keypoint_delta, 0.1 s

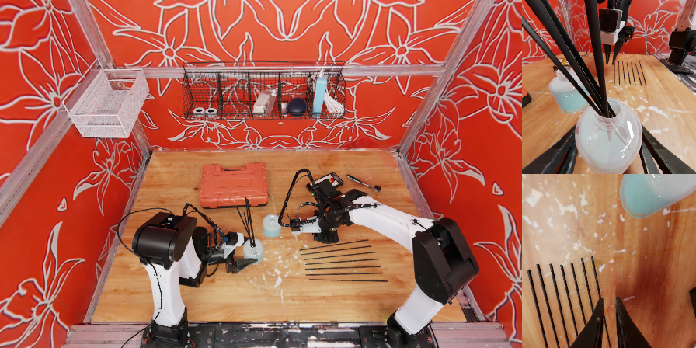R 180 814 422, -20 97 12, -2 -12 99, 16. L -35 834 380, 96 17 21, 22 0 -98, 67. Camera 877, 0 76 65, 100 0 0

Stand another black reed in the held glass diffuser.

R511510500537503473529510482 L500500500498500508502500492
